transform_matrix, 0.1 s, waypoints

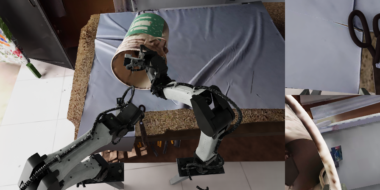R 494 7 292, 96 27 9, -3 -20 98, 12. L 201 119 110, 50 5 -86, 5 -100 -2, 55. Camera -117 46 853, 53 -4 -85, -7 -100 0
right matrix: -0.282 -0.030 0.959 0.494 0.941 -0.205 0.270 0.007 0.188 0.978 0.085 0.292; gripper: 0.012
left matrix: 0.863 0.055 0.503 0.201 0.036 -0.998 0.046 0.119 0.504 -0.022 -0.863 0.110; gripper: 0.055

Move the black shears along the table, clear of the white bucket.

right matrix: -0.268 -0.020 0.963 0.509 0.955 -0.140 0.262 0.001 0.129 0.990 0.057 0.288; gripper: 0.000
left matrix: 0.856 0.084 0.510 0.208 0.076 -0.996 0.036 0.077 0.511 0.008 -0.860 0.093; gripper: 0.054
